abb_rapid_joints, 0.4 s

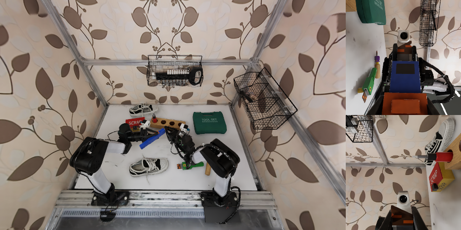R joints 39 105 34 74 -3 90, 360 -4 187, 75 66 6, 4 5 -100, 23. L joints -16 101 37 60 69 -83, 312 56 187, 9 -100 -2, -4 -2 100, 45. Camera -123 -57 912, 63 1 -77, 1 -100 -1
T_ROB_R: MoveAbsJ [38.6,105.1,34.3,73.9,-2.9,90.2], vmax, fine, tool0;
T_ROB_R: g_MoveTo 23.4;
T_ROB_L: MoveAbsJ [-15.8,101.5,37.2,59.9,69.0,-83.2], vmax, fine, tool0;
T_ROB_L: g_MoveTo 44.7;

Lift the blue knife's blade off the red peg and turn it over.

T_ROB_R: MoveAbsJ [38.9,104.9,34.0,74.4,-1.6,90.3], vmax, fine, tool0;
T_ROB_R: g_MoveTo 0.0;
T_ROB_L: MoveAbsJ [-10.8,94.9,30.5,58.7,73.8,-81.5], vmax, fine, tool0;
T_ROB_L: g_MoveTo 0.0;
